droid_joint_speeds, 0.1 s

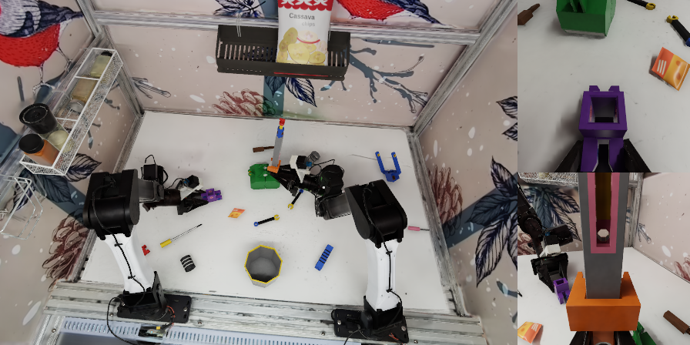R joints 20 129 58 76 -56 3, 418 -11 125, 26 97 2, 97 -26 1, 16. L joints 12 116 51 -9 60 73, 356 231 12, 29 -81 -50, -94 -34 0, 30. Camera -92 14 935, 53 3 -85, 8 -100 1

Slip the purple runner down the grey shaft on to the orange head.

[0.01, 0.01, -0.01, 0.00, 0.01, 0.00, 1.00, 0.00, 0.00, 0.00, 0.00, 0.00, 0.00, 1.00]
